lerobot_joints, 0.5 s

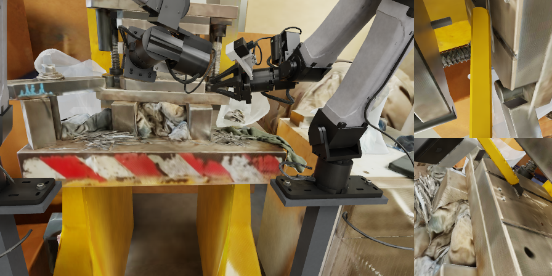R joints 10 70 22 25 -59 -53, 251 -111 155, 30 94 -19, 84 -16 52, 22. L joints -74 100 74 -82 -72 -6, 235 93 201, 89 35 -27, -33 10 -94, 14. Camera -417 6 274, 92 -14 -37, -13 -99 6
{"right_j1.pos": 10.2, "right_j2.pos": 70.1, "right_j3.pos": 21.7, "right_j4.pos": 25.2, "right_j5.pos": -59.4, "right_j6.pos": -53.3, "right_grip.pos": 24, "left_j1.pos": -74.0, "left_j2.pos": 99.6, "left_j3.pos": 74.0, "left_j4.pos": -81.6, "left_j5.pos": -72.5, "left_j6.pos": -6.3, "left_grip.pos": 15}

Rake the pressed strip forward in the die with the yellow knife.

{"right_j1.pos": 10.2, "right_j2.pos": 70.1, "right_j3.pos": 21.7, "right_j4.pos": 25.2, "right_j5.pos": -59.4, "right_j6.pos": -53.3, "right_grip.pos": 23, "left_j1.pos": -74.8, "left_j2.pos": 97.2, "left_j3.pos": 72.9, "left_j4.pos": -83.6, "left_j5.pos": -70.6, "left_j6.pos": -6.7, "left_grip.pos": 0}
